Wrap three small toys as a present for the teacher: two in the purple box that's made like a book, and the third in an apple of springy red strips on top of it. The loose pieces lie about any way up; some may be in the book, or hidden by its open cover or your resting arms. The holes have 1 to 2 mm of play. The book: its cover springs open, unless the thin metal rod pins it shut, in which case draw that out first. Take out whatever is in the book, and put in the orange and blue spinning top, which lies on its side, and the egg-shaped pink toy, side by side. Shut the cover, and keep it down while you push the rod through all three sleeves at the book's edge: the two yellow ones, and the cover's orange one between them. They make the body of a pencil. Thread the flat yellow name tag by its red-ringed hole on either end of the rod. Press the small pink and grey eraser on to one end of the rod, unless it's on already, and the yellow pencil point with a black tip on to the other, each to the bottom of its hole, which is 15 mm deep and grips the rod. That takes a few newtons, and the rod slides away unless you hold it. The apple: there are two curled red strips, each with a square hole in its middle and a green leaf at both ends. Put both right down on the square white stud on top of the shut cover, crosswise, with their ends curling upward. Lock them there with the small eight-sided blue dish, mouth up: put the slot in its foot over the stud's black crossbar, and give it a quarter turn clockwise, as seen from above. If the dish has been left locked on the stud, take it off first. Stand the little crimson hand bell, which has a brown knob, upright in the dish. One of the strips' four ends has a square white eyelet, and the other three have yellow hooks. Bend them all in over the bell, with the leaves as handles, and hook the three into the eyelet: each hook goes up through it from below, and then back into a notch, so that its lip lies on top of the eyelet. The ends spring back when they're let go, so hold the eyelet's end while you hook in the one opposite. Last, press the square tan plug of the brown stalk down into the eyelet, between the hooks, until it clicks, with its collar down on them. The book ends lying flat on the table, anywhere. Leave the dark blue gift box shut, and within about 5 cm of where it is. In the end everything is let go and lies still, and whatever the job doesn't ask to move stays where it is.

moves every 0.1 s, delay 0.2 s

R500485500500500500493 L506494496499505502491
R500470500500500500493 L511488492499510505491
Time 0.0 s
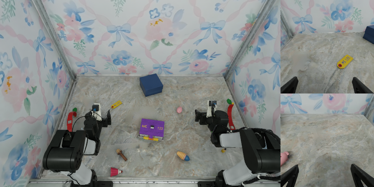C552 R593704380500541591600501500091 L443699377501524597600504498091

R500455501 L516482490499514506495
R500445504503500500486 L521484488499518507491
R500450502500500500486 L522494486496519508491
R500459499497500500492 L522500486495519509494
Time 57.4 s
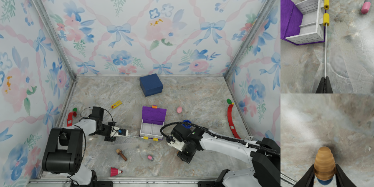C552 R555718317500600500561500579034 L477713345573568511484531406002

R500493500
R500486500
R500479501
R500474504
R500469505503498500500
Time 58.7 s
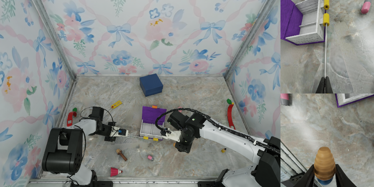C552 R547699323498600500538501592033 L477713345573568511484531406002

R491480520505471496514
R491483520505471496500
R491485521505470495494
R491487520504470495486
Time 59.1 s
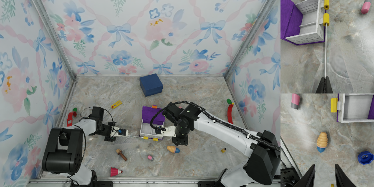C552 R542694329499600501513499599042 L477713345573568511484531406002

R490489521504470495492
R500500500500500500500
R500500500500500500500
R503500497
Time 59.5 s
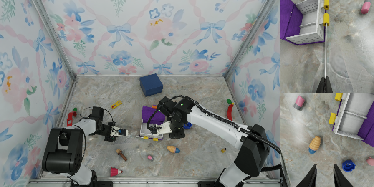C552 R537692335500600502489498599028 L477713345573568511484531406002

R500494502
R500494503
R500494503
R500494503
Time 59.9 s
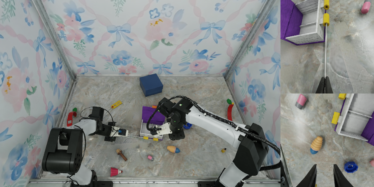C552 R538693333500600499492501600028 L477713345573568511484531406002

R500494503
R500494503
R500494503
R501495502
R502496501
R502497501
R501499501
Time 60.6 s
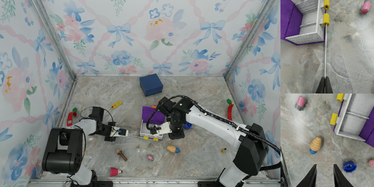C552 R538692334500600501492499600028 L477713345573568511484531406002

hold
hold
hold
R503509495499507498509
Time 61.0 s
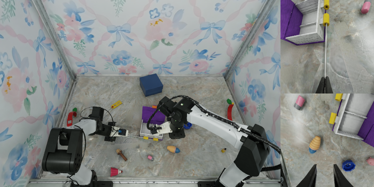C552 R538692334500600502492498600030 L477713345573568511484531406002

R505518491498514497508
R508527486498520495513
R508531484498522495509
R504522489499517497505
R502518492500517498508
